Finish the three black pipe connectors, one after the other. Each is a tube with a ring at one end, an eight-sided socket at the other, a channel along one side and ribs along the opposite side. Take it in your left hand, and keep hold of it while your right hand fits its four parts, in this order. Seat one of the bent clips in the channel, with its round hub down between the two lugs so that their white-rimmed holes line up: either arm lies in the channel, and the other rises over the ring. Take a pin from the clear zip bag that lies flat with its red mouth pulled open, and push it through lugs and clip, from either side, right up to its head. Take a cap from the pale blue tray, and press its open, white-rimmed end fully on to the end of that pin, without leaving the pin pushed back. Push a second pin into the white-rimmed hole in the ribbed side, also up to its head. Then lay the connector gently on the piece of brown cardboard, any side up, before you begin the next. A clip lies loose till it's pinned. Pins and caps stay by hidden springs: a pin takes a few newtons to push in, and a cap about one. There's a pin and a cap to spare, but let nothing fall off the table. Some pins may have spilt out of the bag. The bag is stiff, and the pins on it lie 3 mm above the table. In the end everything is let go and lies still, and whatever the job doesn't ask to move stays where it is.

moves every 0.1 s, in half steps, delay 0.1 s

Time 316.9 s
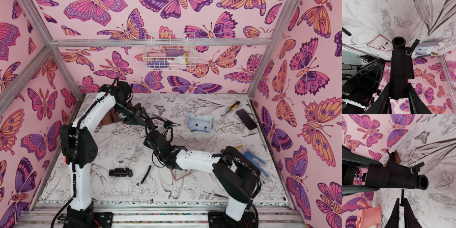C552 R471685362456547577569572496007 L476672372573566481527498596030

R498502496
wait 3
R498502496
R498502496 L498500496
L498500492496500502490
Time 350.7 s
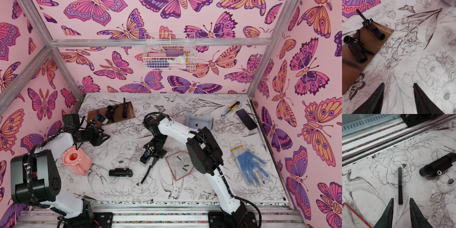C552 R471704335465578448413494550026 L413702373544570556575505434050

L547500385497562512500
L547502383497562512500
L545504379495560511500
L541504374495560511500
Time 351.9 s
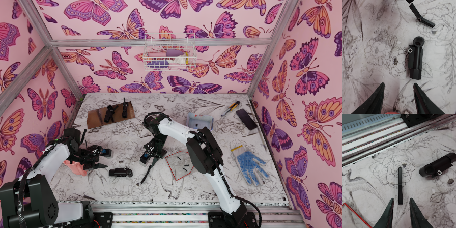C552 R471704335465578448413494550026 L420703337553582521511518402050

L514508438491518503500
L515510455490512501500
L514512466491506499500
L516516472491504496500
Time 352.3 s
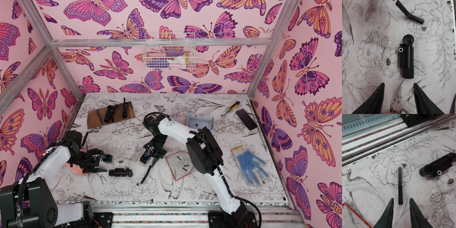C552 R471704335465578448413494550026 L420705333552584517503518402050

L517518478491504496500
L515520481491502496500
L515520484491502496500
L513516480491500496500
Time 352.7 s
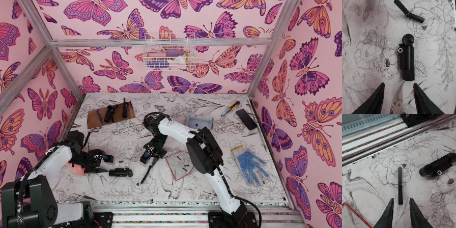C552 R471704335465578448413494550026 L421707334552584516501518402050

L512510477491500496500
L512506474491500496500
L513506473489500495500
L512506470489500495500
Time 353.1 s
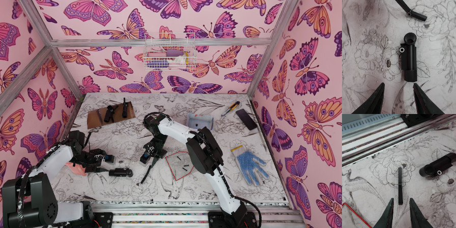C552 R471704335465578448413494550026 L421708335552584517501519402050

L512506470489500495500
L512504470489500495500
L512504470489500495500
L512504470489500495500
L512504470489500495500
L512504470489500495500
L513502473491500496500
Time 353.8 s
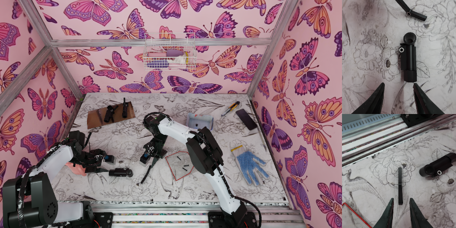C552 R471704335465578448413494550026 L421708334552584516501518402050

L511498479492500497500
L508496488
L504494493
L503494492
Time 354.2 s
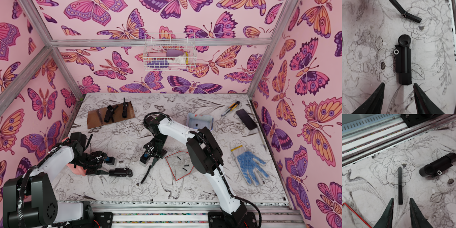C552 R471704335465578448413494550026 L422709332553584513500515401050

L502494494
L503494495
L503494495
L503494495
L503494495
L503494495
L503494495
L502498497
hold
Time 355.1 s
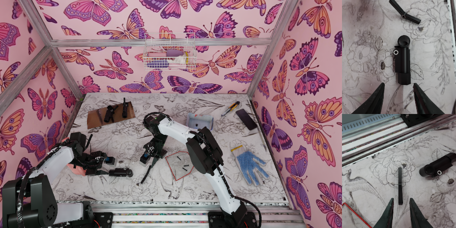C552 R471704335465578448413494550026 L422708331553584513501515401050

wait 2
R498520499496500495500 L504516493494500498500
R496536500494502491500 L508528488490500501500
R497538498492502490500 L509530489490500501500
R500536496493500488500 L504534498491500503500
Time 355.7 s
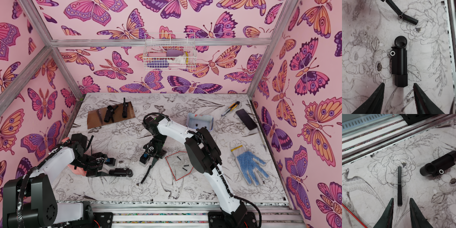C552 R471707335466578447413496550026 L424710329553584510500511401050

R499526497497500491500 L497534508492498505500
R499522497498500492500 L495534508492498505500
R503516492498500492500 L493526507497498505500
R503510492497500493500 L493524507497500505500
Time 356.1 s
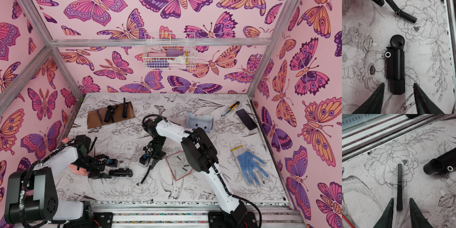C552 R471711336468577445413500550026 L424714328553585505501505400050

R502506494 L493524507497500505500
R502504494 L493526507496500507500
R502504494 L493526507496500507500
R502502494 L494526506496500507500
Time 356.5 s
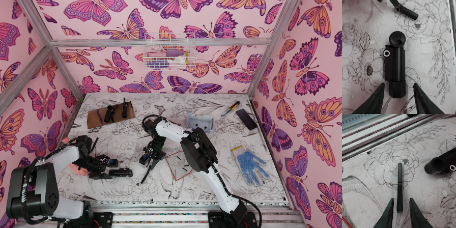C552 R471712335468577445414500550026 L424717328552585503501503400050

R502502494 L494522506497500505500
R503502492 L494516506
R503502492 L494512506
R504502493 L494510506
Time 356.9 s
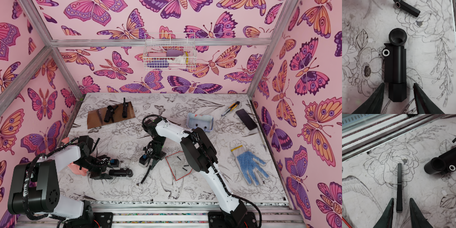C552 R470712336468577445414500550026 L424719328552585502501502400050

R504502493 L493510503
R503502492 L493510503
R504502493 L493510503
R504502493 L493510503
R503502492 L493510503
R503502492 L493510503
R504502493 L496508502
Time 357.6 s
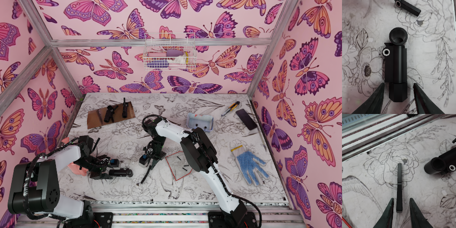C552 R470712336468577445414500550026 L424719329551586502501501400050

R504502493 L496504502
R504502493
R503502492
R504502493
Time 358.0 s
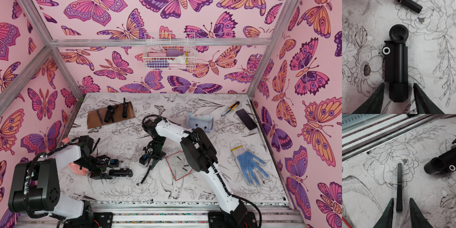C552 R470712336468577445414500550026 L424720329550586502501501400050

R504504491499498494500 L499502502
R504506486498498492500 L499504502
R504506486498498492500
R505506489498498492500
R506506490499498494474 L500500500500500500460
R507504493499500494474 L498500499500500500460
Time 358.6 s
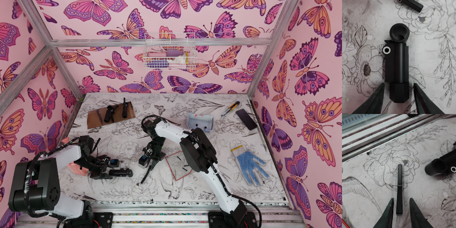C552 R470712335469577445413501550018 L423720329550586502501501400041

R507504493499500494491 L498500499500500500467
R507504493499500494493 L500500500500500500471
R507504493499500494493 L501500498500502500471
R507504493499500494493 L501500498500502500471
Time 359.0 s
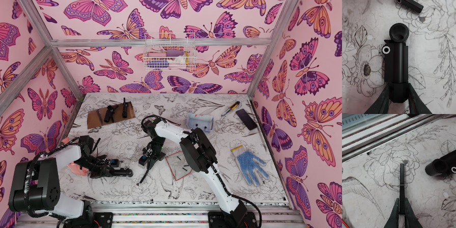C552 R470712335469577444413501550008 L423720329550586502501502400030

R507504493499500494493
R507504493
R507504493
R507502493
R504502493
R504502493
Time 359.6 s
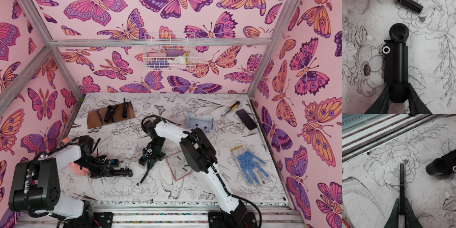C552 R470713335469577444414502550008 L423720329550586502501502400030

R504502493
R504502493
R504502493
R504502493
R506502494
R505502496
R504500498
R504500498
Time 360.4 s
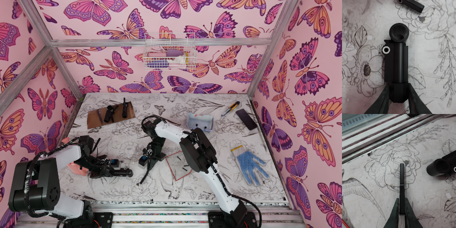C552 R470713334470577444414503550008 L423720329550586502501502400030

R504500500
R504500500
R504500500
R504500500
R504500500
R504500500
R504500500
R504500500
R504462500 L500474500
R503424502 L500448500
R509394515497510501493 L503424507504500500490
R507372533493524507493 L505406518513500499490
R519382545486538510493 L517416525521502497490
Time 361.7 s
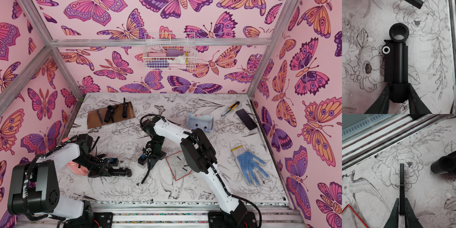C552 R472709333474578443413507549008 L423716328550587499500499400030

R525396554482548513493 L527434529525504497490
R524410558479554515493 L535454534531506496490
R516416556478554516493 L537464545535504494490
R511418550476554518493 L536468559542502494490
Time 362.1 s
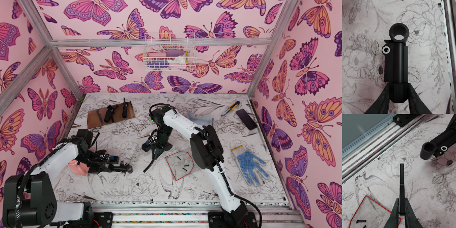C552 R479697342464576446426512566008 L426707331549587507495510401030

R510420547475554520493 L537474562543502492490
R507418545477556521493 L538476560546502491490
R503416547479556522493 L538474563547504490490
R497416553483556522493 L541470566549504491490
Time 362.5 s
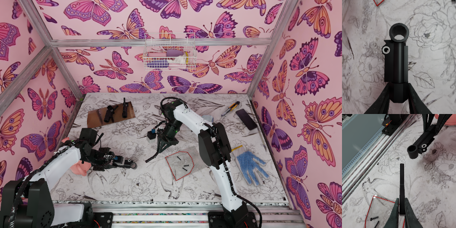C552 R485691347451570448445522581008 L431706337550585518491525404030

R495416556485556524493 L540466571550504489490
R493420555487556525493 L540464571551504490490
R492420554487556525493 L537462571551504490490
R490418553488556526493 L539460573553504491490
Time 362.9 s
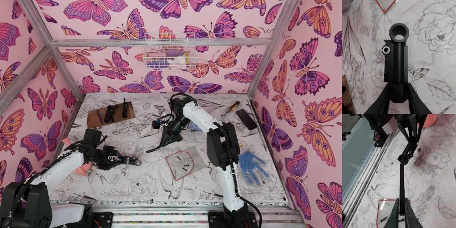C552 R488686352439566456469530590008 L436706343552580528487540409030

R488416556488556526493 L538458574554504490490
R486414555490556527493 L538456574556504491490
R488414556491556525493 L538452574556504491490
R488416556491554525493 L540450575556504491490
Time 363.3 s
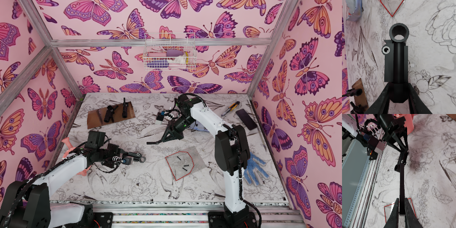C552 R490681354430563467491538592008 L440706348555575537484553417030

R485416560493554526493 L540450575555504488490
R478442557498542525493 L540452575554504490490
R471468553502530523493 L539452573554504490490
R466488549509516520493 L541446574557504489490
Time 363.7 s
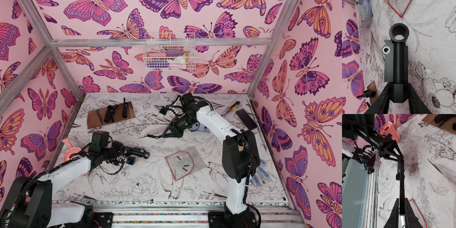C552 R490677358423561482517547587008 L446705356558566549481569430030

R469496544513508518493 L537444569555504488490
R470494540515502517493 L532444561550504489490
R472498537515500517493 L525442554544504490490
R474502533514498516493 L523442546540502490490
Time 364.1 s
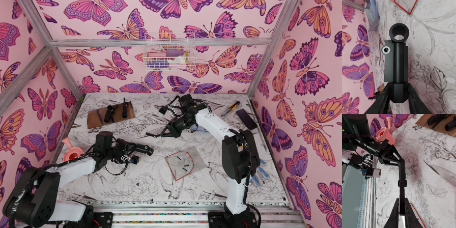C552 R488680360421559486521548585008 L450704362560557556480578441030

R477502533515498514493 L520446539534502491490
R476498530515498514493 L519450534531502492490
R476496530515498514493 L517452532529502492490
R479492529513498513493 L515454529527502491490
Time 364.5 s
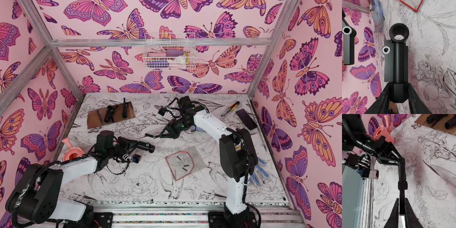C552 R487684361421560486521548585008 L452702365561553559479583448030

R482486529513498513493 L515456529527502491490
R484482528512498515493 L517456530527502491490
R485478526514498516493 L516456527525502490490
R484478525514498516493 L515454524524502492490
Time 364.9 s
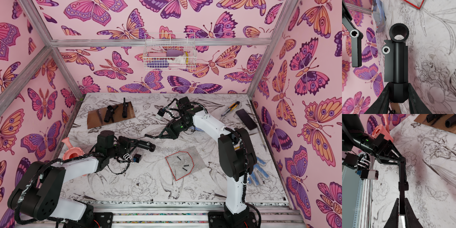C552 R486685361421560486521548585008 L452702366561551561479585451030

R484478525514498516493 L514454523523500491490
R484476525512498515493 L513456520522500492490
R485476524512496515493 L511458519520500491490
R485476524512496515493 L510460518518500490490
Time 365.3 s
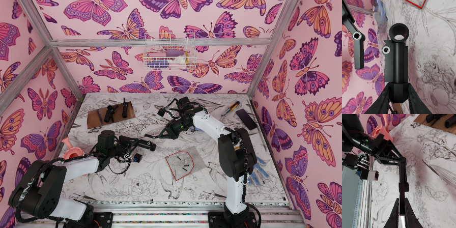C552 R486685361421560486522548585008 L453702367562549561479586453030

R485476524512496515493 L509460520518500490490
R485476524512496515493 L510460518518500490490
R485474524512496515493 L510458518517500492490
R485474524512496515493 L508458517517500492490
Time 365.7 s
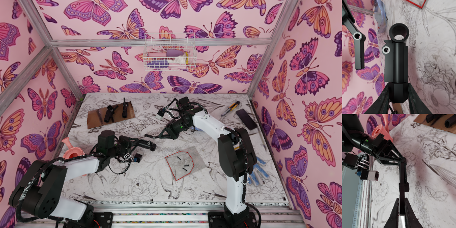C552 R486686361421560486522548585008 L453702367562549562479586453030

R485474524512496515493 L508458517517500492490
R485474524512496515493 L508458517517500492490
R485474524512496515493 L510458518517500492490
R485474524512496515493 L508458517517500492490
R488472519512498515493 L508460517517500492490
R492478512510498511493 L508460517517500492490
